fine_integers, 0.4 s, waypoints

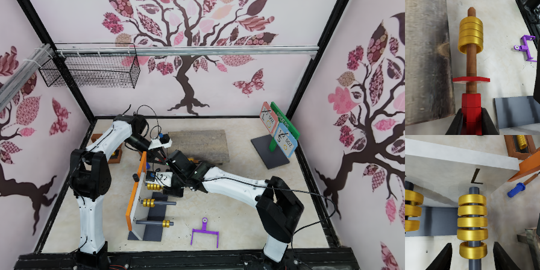R 250 86 136, 20 62 -75, 98 -7 20, 50. L 371 101 133, -23 -70 -68, -97 13 20, 20. Camera -124 -51 889, 64 -2 -77, -2 -100 0
25023,8554,13606,-18904,-18946,-8906,4972,37055,10101,13262,16388,-17114,4825,1986

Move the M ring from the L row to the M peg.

25011,8559,13641,-18898,-18889,-9083,3678,37078,10068,13216,16356,-17027,4865,0
